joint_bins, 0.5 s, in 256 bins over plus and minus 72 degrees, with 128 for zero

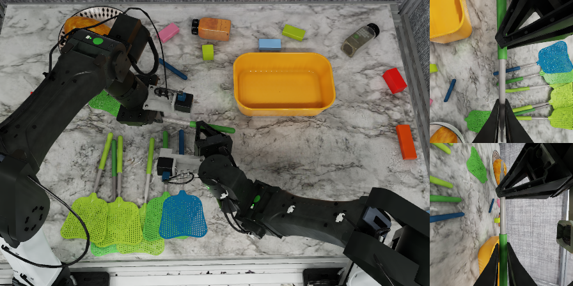R joints 58 96 40 36 36 -68, 311 9 141, 90 33 -29, 32 -5 95, 12. L joints -22 111 96 -69 20 79, 339 99 140, -4 -36 -93, -98 21 -4, 8. Camera 6 -4 850, 36 -2 -93, -2 -100 2

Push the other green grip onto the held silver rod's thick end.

128 128 128 128 128 128 23 126 128 129 128 128 126 0
